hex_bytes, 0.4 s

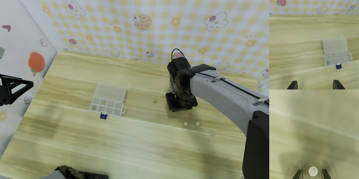R 140 599 194, 1 100 -2, 99 -1 14, 26. L -341 363 198, 40 72 57, 91 -22 -35, 49. Camera 615, -5 91 42, 100 6 0

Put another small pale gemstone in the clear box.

8027FF803800800800B53800800800800800800799
